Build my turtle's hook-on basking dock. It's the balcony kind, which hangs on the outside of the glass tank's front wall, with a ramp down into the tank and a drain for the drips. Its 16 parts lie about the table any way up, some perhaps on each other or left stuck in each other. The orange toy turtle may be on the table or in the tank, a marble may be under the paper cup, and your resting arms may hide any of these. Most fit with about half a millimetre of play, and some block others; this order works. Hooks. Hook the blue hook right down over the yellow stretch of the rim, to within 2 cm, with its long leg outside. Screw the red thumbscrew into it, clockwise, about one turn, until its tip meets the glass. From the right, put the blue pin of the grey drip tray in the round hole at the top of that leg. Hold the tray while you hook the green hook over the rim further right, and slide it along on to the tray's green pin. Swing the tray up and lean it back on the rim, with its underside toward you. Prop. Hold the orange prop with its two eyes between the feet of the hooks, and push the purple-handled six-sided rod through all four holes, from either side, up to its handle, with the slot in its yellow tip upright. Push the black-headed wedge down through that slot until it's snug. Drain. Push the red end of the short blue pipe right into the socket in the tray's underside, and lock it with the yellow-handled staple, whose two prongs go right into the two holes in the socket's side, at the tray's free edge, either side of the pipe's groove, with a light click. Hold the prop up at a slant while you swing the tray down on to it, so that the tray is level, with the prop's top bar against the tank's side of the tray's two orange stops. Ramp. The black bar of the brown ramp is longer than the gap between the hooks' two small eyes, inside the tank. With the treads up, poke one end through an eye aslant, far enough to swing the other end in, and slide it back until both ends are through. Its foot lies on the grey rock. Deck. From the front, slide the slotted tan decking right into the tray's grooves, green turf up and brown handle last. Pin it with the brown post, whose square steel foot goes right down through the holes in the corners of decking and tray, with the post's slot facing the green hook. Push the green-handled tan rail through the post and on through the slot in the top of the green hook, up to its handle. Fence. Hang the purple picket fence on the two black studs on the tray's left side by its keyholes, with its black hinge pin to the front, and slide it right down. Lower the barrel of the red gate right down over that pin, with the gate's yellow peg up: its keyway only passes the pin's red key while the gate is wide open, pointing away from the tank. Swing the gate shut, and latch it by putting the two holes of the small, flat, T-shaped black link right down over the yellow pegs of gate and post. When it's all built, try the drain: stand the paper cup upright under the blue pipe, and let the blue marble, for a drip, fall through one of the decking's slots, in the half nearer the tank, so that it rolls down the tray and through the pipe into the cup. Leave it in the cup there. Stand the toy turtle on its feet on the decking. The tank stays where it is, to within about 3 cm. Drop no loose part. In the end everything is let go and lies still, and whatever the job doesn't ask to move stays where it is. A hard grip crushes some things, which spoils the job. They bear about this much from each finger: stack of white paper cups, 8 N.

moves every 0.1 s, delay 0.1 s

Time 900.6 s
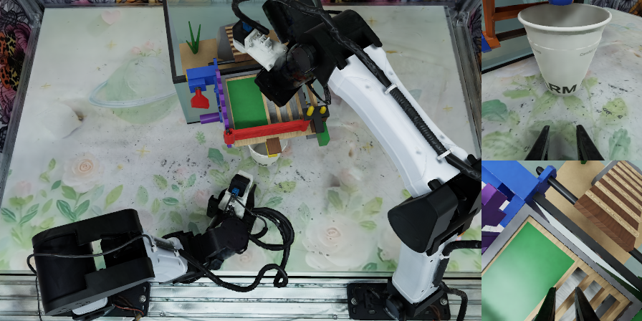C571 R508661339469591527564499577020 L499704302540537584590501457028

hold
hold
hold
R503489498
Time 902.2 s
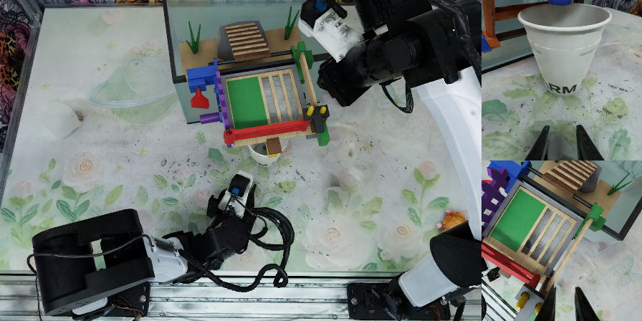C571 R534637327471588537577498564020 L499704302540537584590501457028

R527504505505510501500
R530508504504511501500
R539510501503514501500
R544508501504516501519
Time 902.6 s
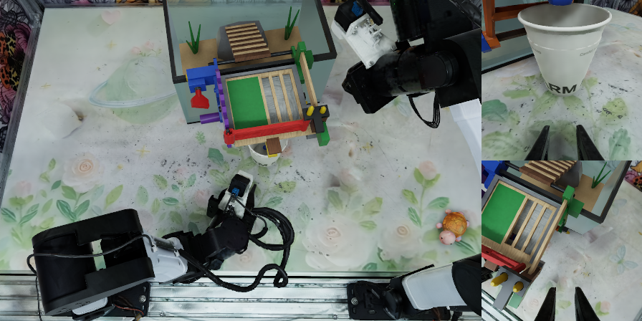C571 R545639326475587542584497555020 L499704302540537584590501457028

R542510501504516501519
R541515500502515500511
R527513504501511500500
R526515502501511500516
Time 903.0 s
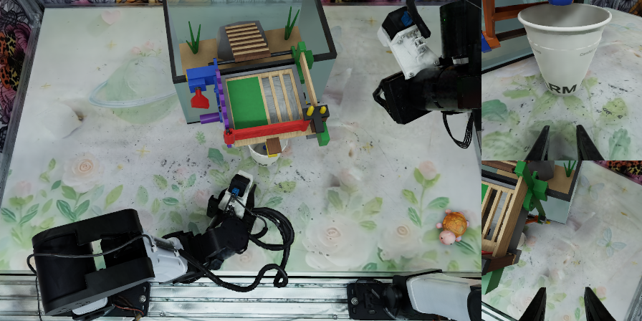C571 R559641323481586548591497541039 L499704302540537584590501457028

R529518500501513500516
R536523494500515500509
R529515498501512499500
R526516497501512499517
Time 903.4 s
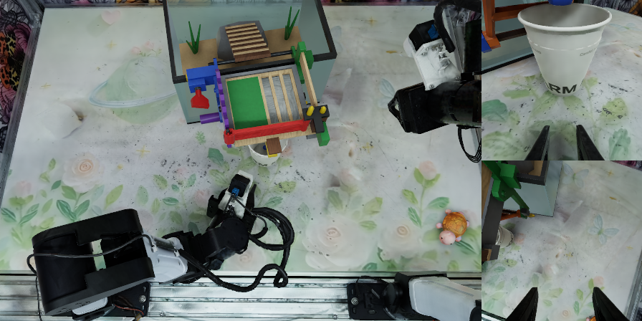C571 R568646320487586549596498528055 L499704302540537584590501457028

R529520496501513499516
R535527490500516499508
R528520494500513499500
R525519494501512499515
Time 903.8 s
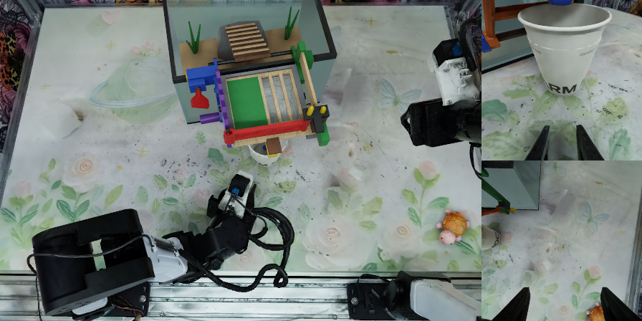C571 R577651315493586550599499516070 L499704302540537584590501457028

R526522492501513499515
R532529486500516500508
R525522490500513499500
R523521491501513499500
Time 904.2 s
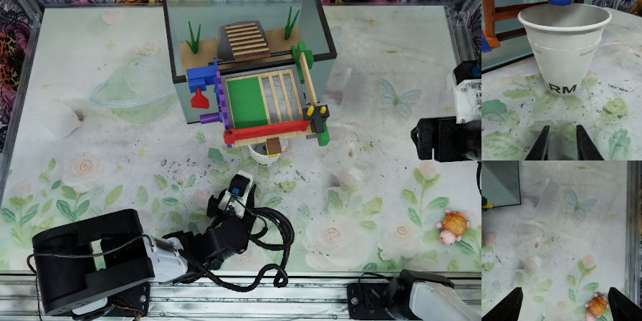C571 R584657310499587550600499502085 L499704302540537584590501457028

R524525489501513499500
R528532483500516500500
R523524488499513499500
R520523489500512499500
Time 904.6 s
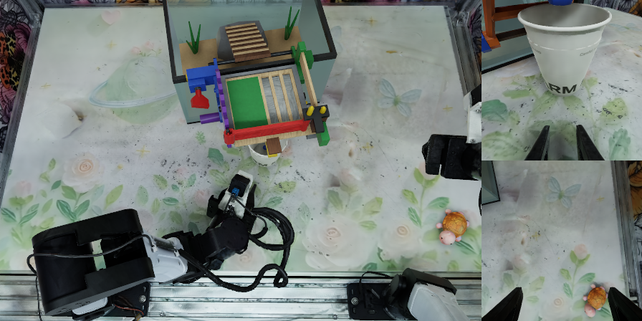C571 R591664304506587549599500488085 L499704302540537584590501457028

R522526487500513499500
R525534479500516500500
R519525485500513499500
R516525486500512499500
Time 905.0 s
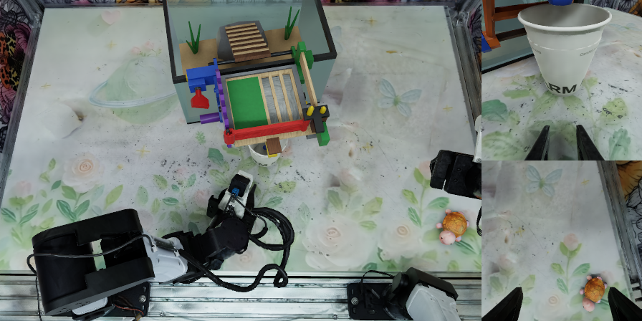C571 R596672297512587548597501475085 L499704302540537584590501457028

R517528484500513499500
R520536477499516500500
R516528483499513500500
R514527485500512499500
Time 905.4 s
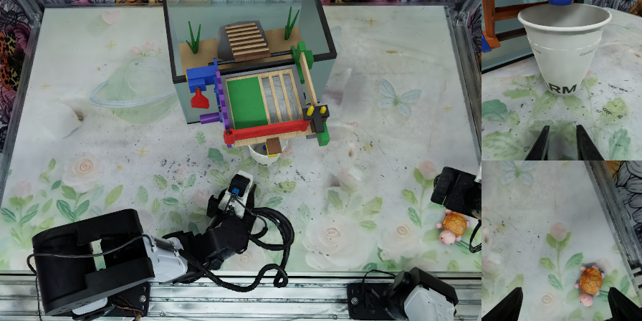C571 R600680290517587545593501462085 L499704302540537584590501457028

R514530483500513499500
R515537477499515499500
R513530481498513499500
R511525486499511499500
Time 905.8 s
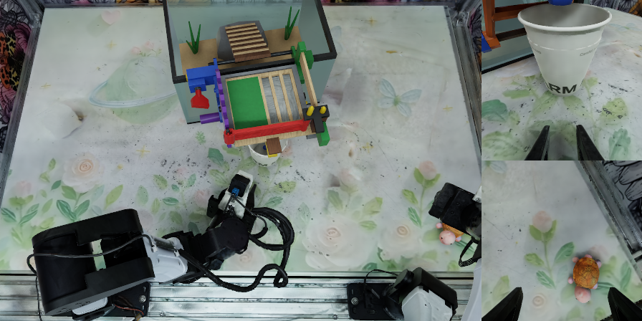C571 R603688284522587543587502451085 L499704302540537584590501457028

R510521489499510499500
R510523487499510499500
R508522488498508500500
R507518490499507499500
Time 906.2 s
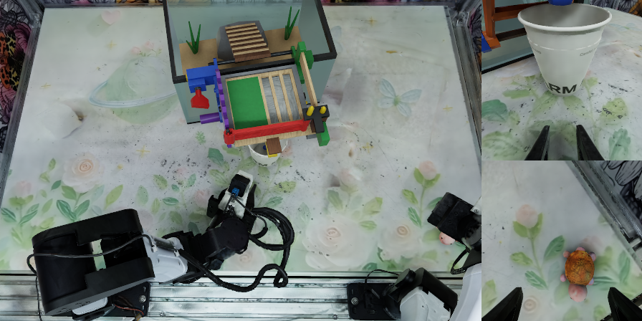C571 R604693280526587542583502444085 L499704302540537584590501457028

R506515492499506499500
R505514493499505499500
R505515493499505499500
R505515493498505500500
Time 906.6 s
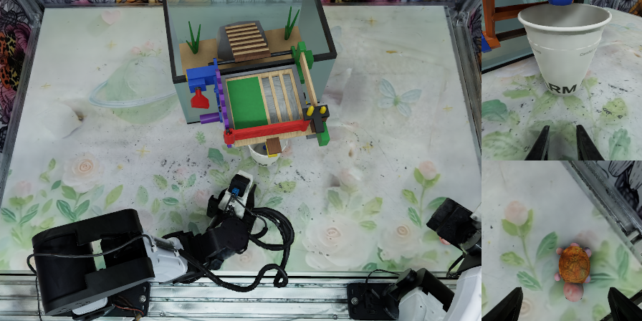C571 R605695278528587541581502441085 L499704302540537584590501457028

R505515493498505500500
R504512495498504500500
R503511496498503500500
R503509497499503499500
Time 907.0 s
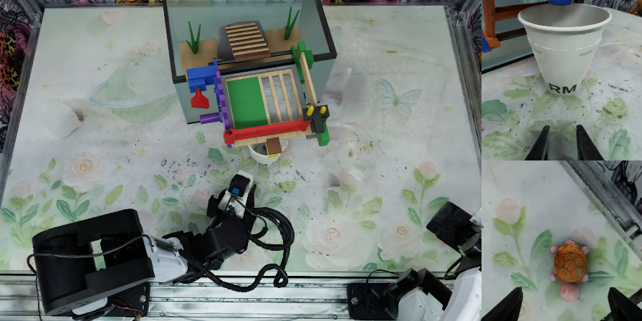C571 R606697277529587540579502439085 L499704302540537584590501457028

R503508497
R502509497
R503508497
R502507497
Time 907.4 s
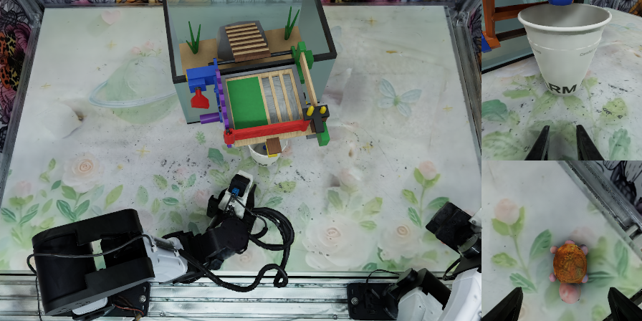C571 R606698277530587540578502438085 L499704302540537584590501457028

R502504499
R501502499
hold
hold
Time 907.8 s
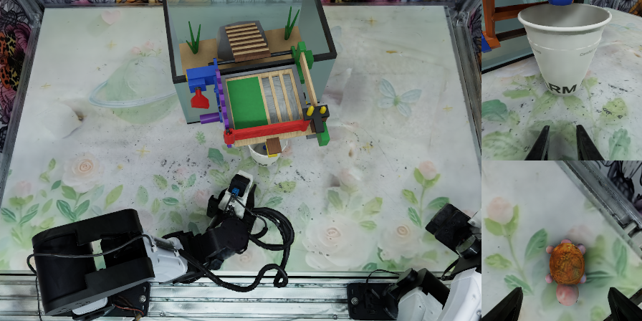C571 R606699276531587539577501437085 L499704302540537584590501457028

hold
R503510504499499501495
R506516507500498501495
R508520509500498500492
R508510508502498499492
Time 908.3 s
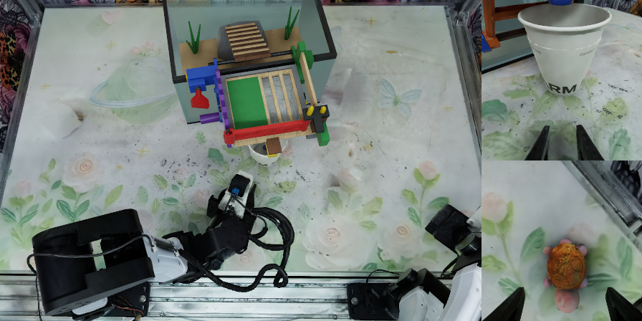C571 R607704276528589536577501436078 L499704302540537584590501457028

R509504511504497497493
R509502511504497496500
R506506510503497498500
R504506509502497499500
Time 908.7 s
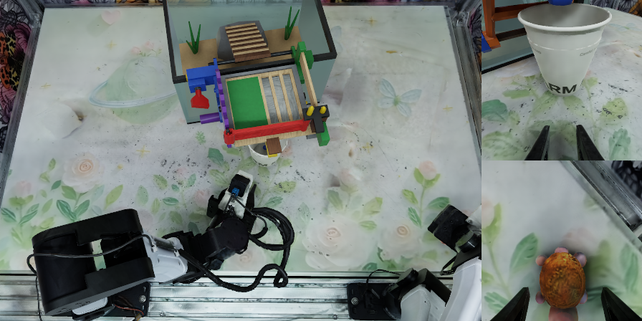C571 R610707278530588536577501436072 L499704302540537584590501457028

R504503508502497498500
R503502508503497498500
R503503507502497498500
R503505507502497499500
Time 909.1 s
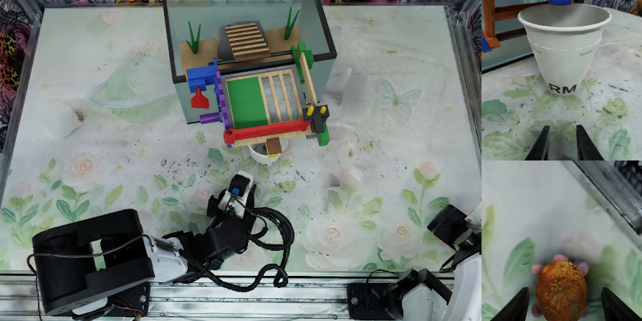C571 R611709279531588537577500436072 L499704302540537584590501457028

R502503507501497499500
R501501505501497499500
R501498505502497499500
R499499503501497500500
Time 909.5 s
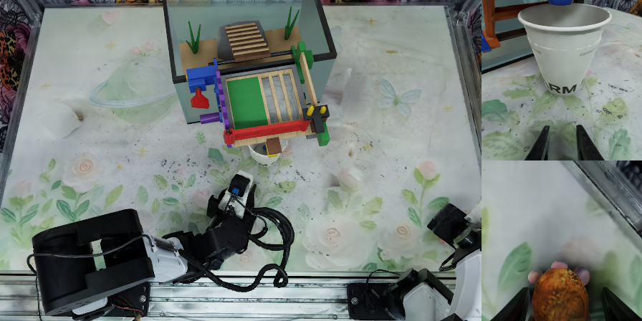C571 R612711280530588537577500436072 L499704302540537584590501457028

R498499502501497500500
R497499502501497500500
R498499502
R498499502
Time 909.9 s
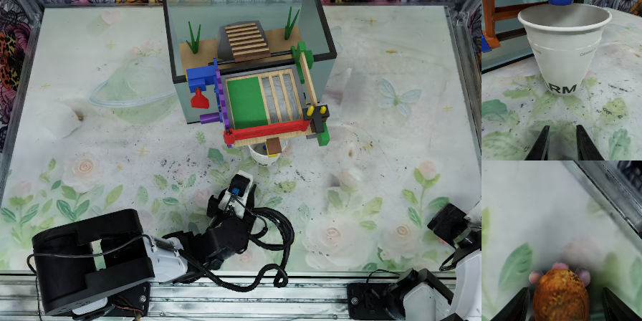C571 R611711280530588537578500437072 L499704302540537584590501457028

R499499501
hold
hold
hold
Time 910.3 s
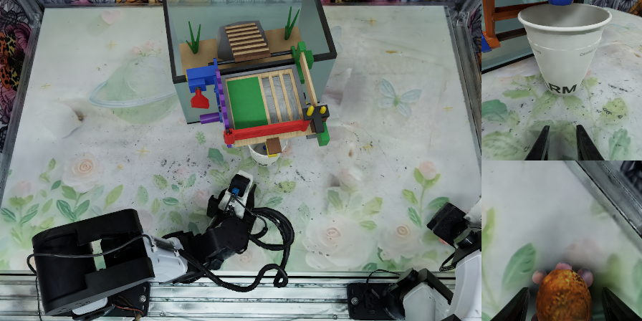C571 R611710281530587539578501438072 L499704302540537584590501457028

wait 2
R499501500499500500495
R500500500499500500495
R500500499500500500492
R500500499500500500492
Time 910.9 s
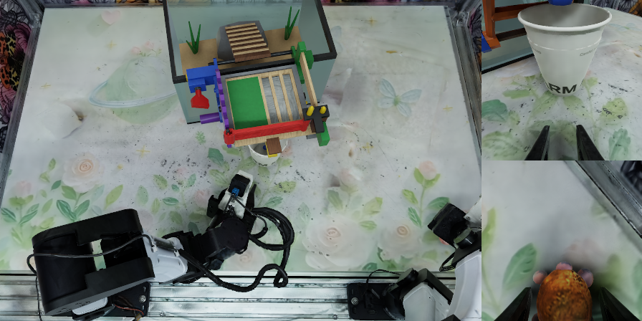C571 R611710281530587539578501438065 L499704302540537584590501457028

R500501499499500500492
R499501500499500500492
R500501499499500500492
R500501499499501501492
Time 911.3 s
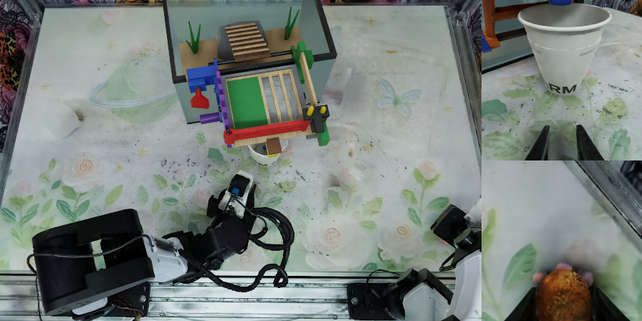C571 R611710281530587539579501438052 L499704302540537584590501457028

R500501499500501501492
R500500499500501500492
R501499500500500500492
R501500500500500500492
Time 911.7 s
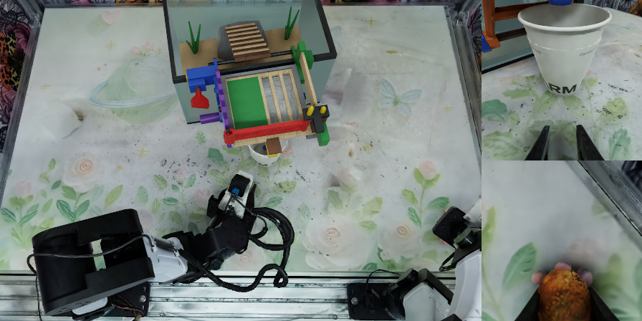C571 R611711281529588538579501438042 L499704302540537584590501457028

R501499500500500500492
R500499500500500500495
R500499500500500500495
R500490500500500500506
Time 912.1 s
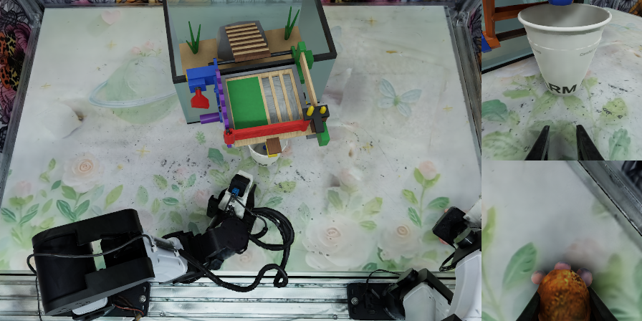C571 R611711281529588538579501438041 L499704302540537584590501457028

R500481500
R500465500
R502453502
R501464501
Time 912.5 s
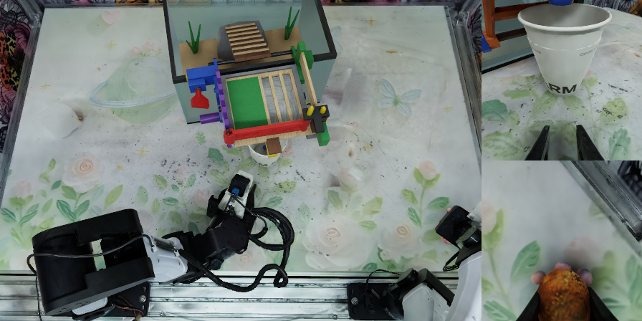C571 R611702281530587539579501438042 L499704302540537584590501457028

R498483498
R496499495498500502500
R497500497
hold
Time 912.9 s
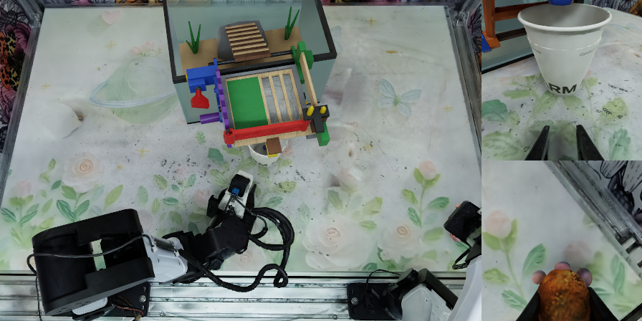C571 R611699280529588538578501438042 L499704302540537584590501457028

R501497501
R502496501
R502496502
R502497502
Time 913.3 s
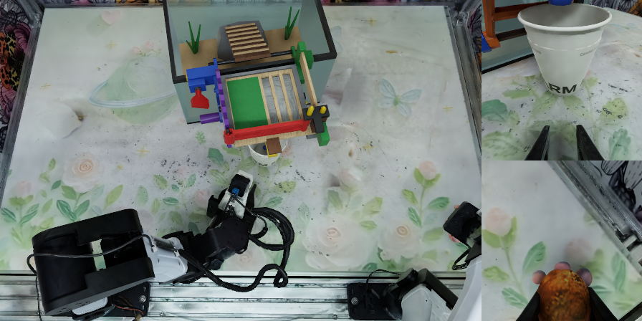C571 R611699280529588538578501438042 L499704302540537584590501457028

R502497502
R502498501
R502497502
R502498502
R501498502
hold
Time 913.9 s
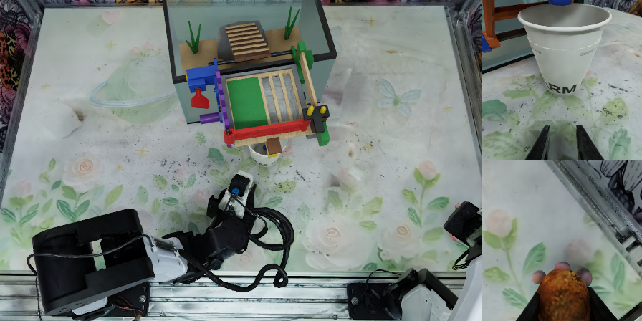C571 R611698280529588538579501438042 L499704302540537584590501457028

hold
R498483517501494499500
R495467533502488498500
R489454546503483498500
R485456546502483499500
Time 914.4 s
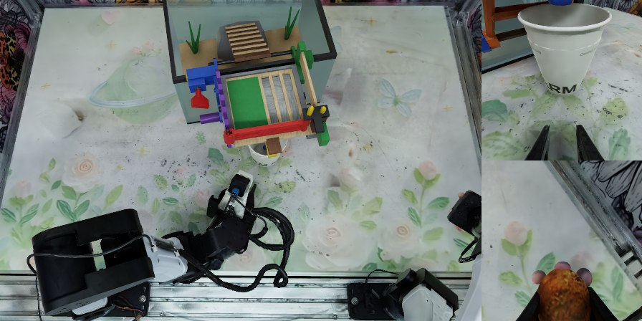C571 R611687290528584546585500448042 L499704302540537584590501457028

R477463541500483501500
R473466538499483502500
R469466538499483502500
R467468537499483501500
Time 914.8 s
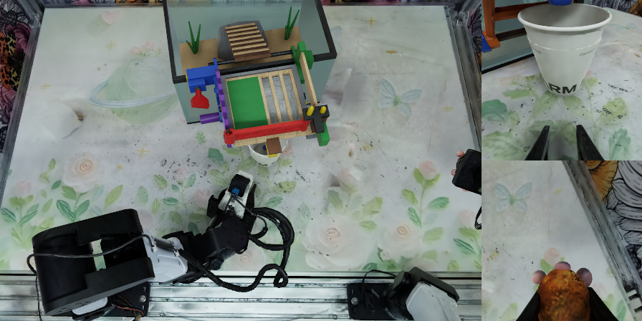C571 R604673307519582553595499468042 L499704302540537584590501457028

R462470535498483501500
R460472533498484501500
R456473531498484501500
R454474529498484502500
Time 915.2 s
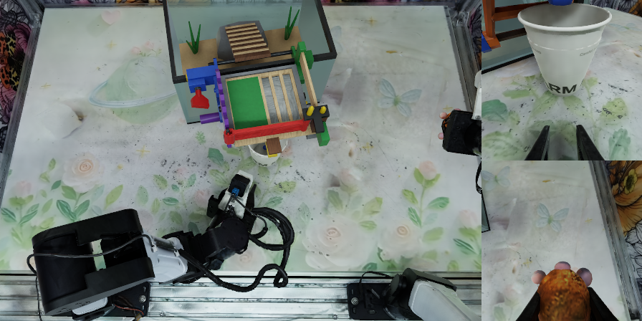C571 R592660321507581559599499489042 L499704302540537584590501457028

R457479522498487502500
R462484517498489502500
R464488513497490502500
R476496507496494502500
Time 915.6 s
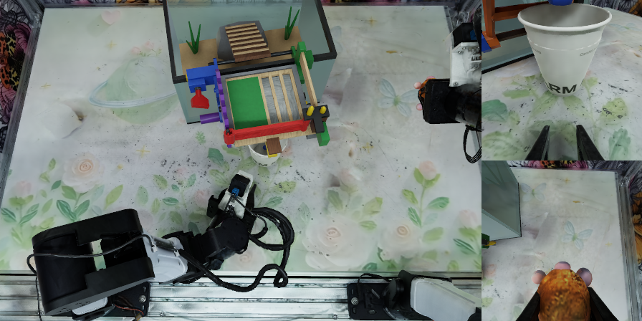C571 R579651330498579561600499506042 L499704302540537584590501457028

R475496507497494501500
R471495507497493501500
R463490510498491501500
R474493508498494501500
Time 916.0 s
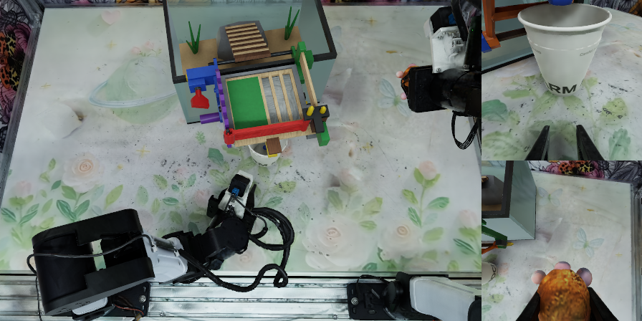C571 R569646335491579561599499516042 L499704302540537584590501457028

R474495505498495501500
R471496504497494501500
R461492507498491501500
R457492506498490502500
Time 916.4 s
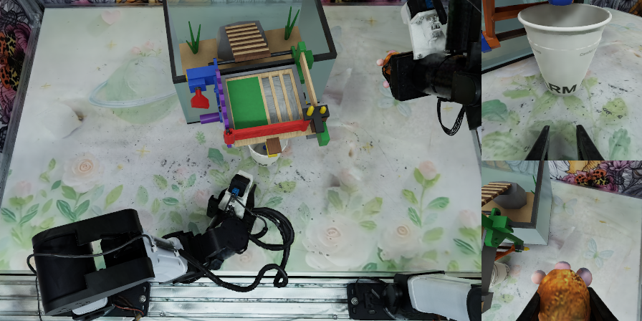C571 R559642338485578561597498526042 L499704302540537584590501457028

R458494503498490501500
R459496500497490501500
R458499498497489501500
R457502497497488500500
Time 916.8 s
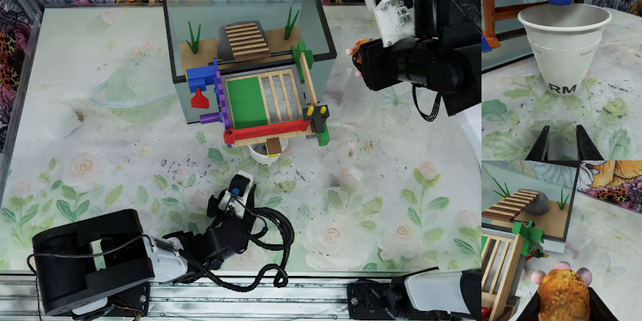C571 R546637340477576561592498538042 L499704302540537584590501457028

R460505496496488500500
R458507495496486500500
R457508494497484500500
R458509493497484499500
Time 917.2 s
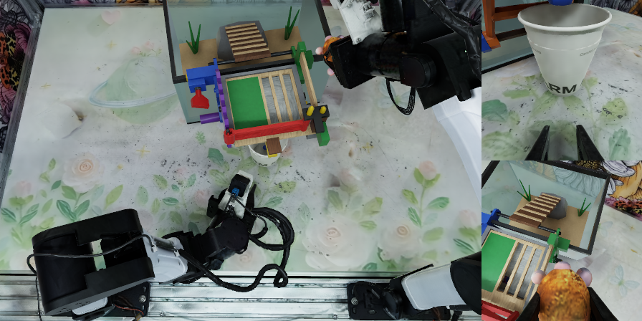C571 R533636340469576557587498550042 L499704302540537584590501457028

R456510492497482499500
R455510493497481499500
R461511493497483499500
R463515492496480498500
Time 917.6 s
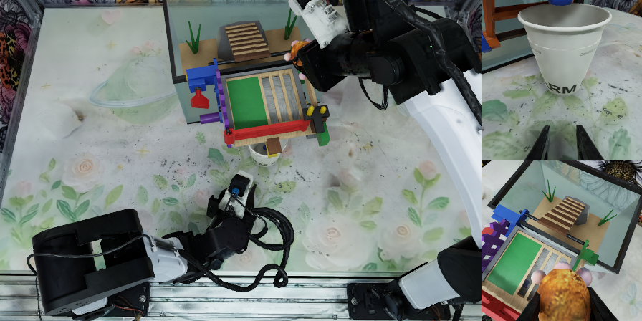C571 R519637339460577550576497564042 L499704302540537584590501457028

R464519490495478497500
R466523490495475496500
R467527489494474494500
R470529488494473494500
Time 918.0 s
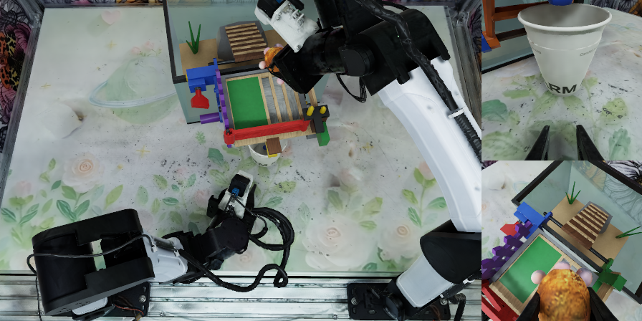C571 R510641338453579540561496579042 L499704302540537584590501457028

R472529487494473494500
R480523486494479495500
R483522486494480496500
R485521487495481496500
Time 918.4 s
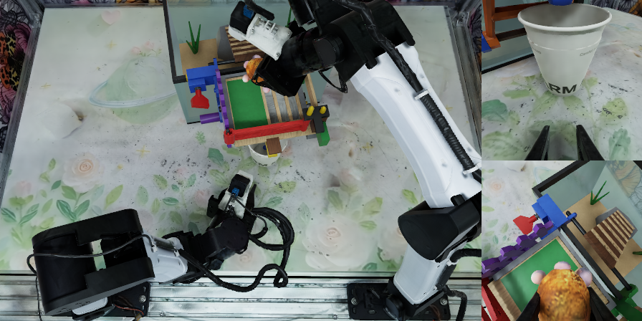C571 R503647338451582528543495590042 L499704302540537584590501457028

R487519488495483497500
R488522488495484496500
R490521488494484497500
R491520489495485497500
